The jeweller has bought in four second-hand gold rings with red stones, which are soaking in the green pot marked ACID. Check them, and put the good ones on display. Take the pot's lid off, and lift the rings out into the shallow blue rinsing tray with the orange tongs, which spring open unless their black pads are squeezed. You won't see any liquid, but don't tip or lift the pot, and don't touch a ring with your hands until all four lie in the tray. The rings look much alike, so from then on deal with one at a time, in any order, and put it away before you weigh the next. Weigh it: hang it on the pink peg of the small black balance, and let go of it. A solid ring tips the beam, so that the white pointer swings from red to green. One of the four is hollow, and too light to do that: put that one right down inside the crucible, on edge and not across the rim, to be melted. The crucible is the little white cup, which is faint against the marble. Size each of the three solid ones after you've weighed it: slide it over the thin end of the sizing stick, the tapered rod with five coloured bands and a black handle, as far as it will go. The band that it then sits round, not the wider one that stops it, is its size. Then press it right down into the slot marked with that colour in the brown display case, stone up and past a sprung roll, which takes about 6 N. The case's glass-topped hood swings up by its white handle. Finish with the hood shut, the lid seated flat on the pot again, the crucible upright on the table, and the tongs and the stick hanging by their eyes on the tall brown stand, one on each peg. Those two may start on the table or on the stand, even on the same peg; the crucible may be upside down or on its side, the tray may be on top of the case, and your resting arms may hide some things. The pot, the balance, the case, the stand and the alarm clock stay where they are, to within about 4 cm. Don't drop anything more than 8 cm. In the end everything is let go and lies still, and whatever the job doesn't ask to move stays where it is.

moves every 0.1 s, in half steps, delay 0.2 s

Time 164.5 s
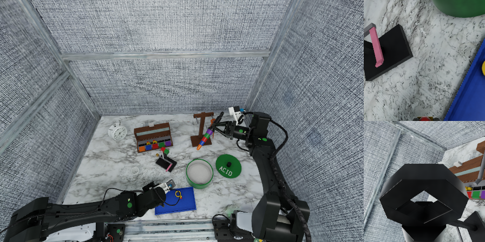C549 R531633357411513544530588536020 L471691310532569565558540429012

L522400541515470382490
L525420550514482413490
L531434558512492441490
L538440553512498463490
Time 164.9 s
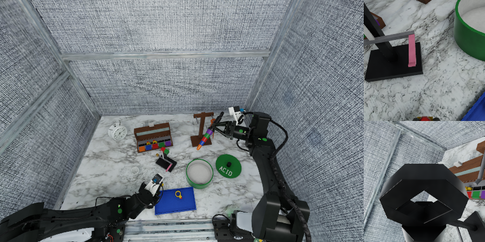C549 R531633357411513544530588536020 L469689314544550575581513443012

L537450539510502474490
L540446530511504475490
L540440533513502477490
L540436530514502475490
